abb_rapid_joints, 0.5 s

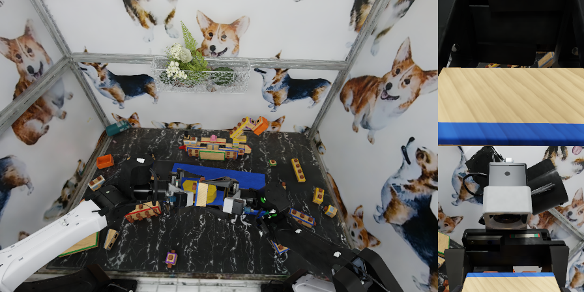R joints 30 74 32 60 -58 -24, 206 -14 301, -1 99 15, 77 -9 63, 64. L joints -35 70 53 -10 41 60, 236 7 265, 19 -92 -34, -78 7 -62, 81. Camera -49 -51 803, 65 0 -76, 2 -100 2
T_ROB_R: MoveAbsJ [29.5,73.7,31.7,59.9,-58.1,-24.5], vmax, fine, tool0;
T_ROB_R: g_MoveTo 63.8;
T_ROB_L: MoveAbsJ [-34.5,70.4,53.4,-9.9,40.8,59.8], vmax, fine, tool0;
T_ROB_L: g_MoveTo 80.7;

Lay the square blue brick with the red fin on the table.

T_ROB_R: g_MoveTo 23.2;
T_ROB_L: g_MoveTo 23.0;
